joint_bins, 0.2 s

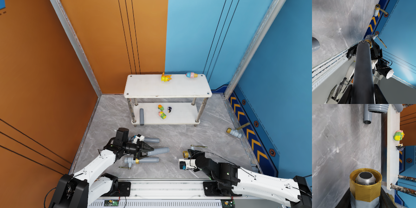R joints 69 35 17 -24 31 -46, 161 -136 105, 71 39 -59, 64 1 77, 41. L joints -17 62 24 -10 68 -68, 158 88 153, -4 -96 -28, 39 -27 88, 33. Camera -124 53 893, 65 1 -76, 0 -100 -1

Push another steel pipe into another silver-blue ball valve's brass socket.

134 131 127 132 132 128 0 123 133 114 178 131 90 0
